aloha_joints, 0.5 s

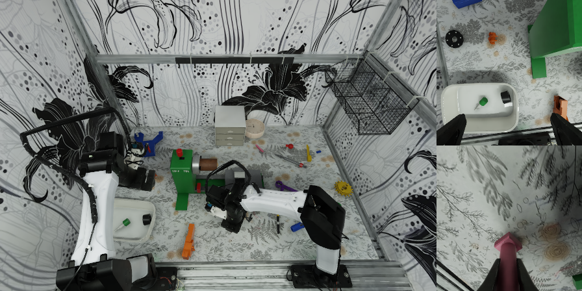R joints 61 110 77 -59 0 -4, 170 -3 47, 0 -2 -100, 90 -43 1, 20. L joints 11 73 83 -82 8 18, 250 330 248, 34 -5 -94, -14 -99 0, 94. Camera -125 60 884, 64 -1 -77, -1 -100 0
[0.183, 1.272, 1.451, -1.425, 0.147, 0.310, 0.99, 1.061, 1.922, 1.352, -1.024, -0.002, -0.065, 0.21]

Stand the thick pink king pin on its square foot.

[0.183, 1.272, 1.451, -1.425, 0.147, 0.310, 0.99, 1.057, 1.916, 1.357, -1.027, -0.006, -0.068, 0.37]
